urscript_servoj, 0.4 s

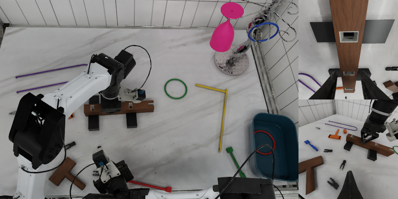R joints 88 103 56 -5 54 39, 149 89 108, 82 33 -46, 42 -90 10, 0. L joints -33 125 101 -69 -2 53, 347 86 60, -1 6 -100, -100 -8 0, 48. Camera 0 11 849, 42 -7 -90, -3 -100 6
servoj([1.5320, 1.7967, 0.9828, -0.0940, 0.9481, 0.6873]) # right
rq_move(255) # right
servoj([-0.5769, 2.1760, 1.7671, -1.2006, -0.0396, 0.9170]) # left
rq_move(120) # left

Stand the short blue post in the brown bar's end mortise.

servoj([-0.5332, 2.0698, 1.7775, -1.3435, -0.0097, 0.7083]) # left
rq_move(119) # left
